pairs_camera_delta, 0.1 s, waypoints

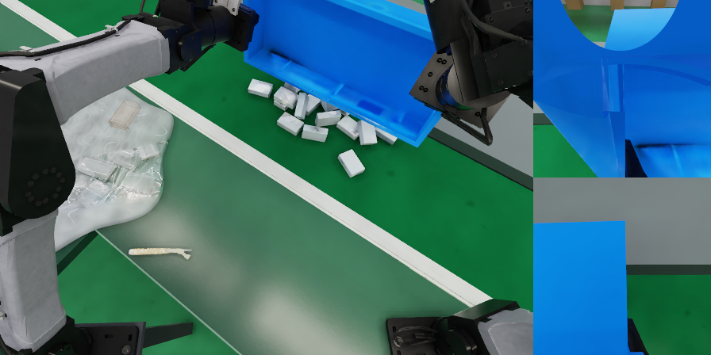R 284 -130 446, 41 -18 89, 81 52 -27, 4. L -28 -319 578, 55 -49 68, 80 53 -27, 4. Camera 557, 1 -42 -91

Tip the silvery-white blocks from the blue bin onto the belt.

R: position x=-9 y=+34 z=-5 rotation rx=-9.1 ry=-7.1 rz=+2.9 grip=-4 | L: position x=-18 y=+38 z=-18 rotation rx=-9.6 ry=-7.6 rz=+3.1 grip=-4
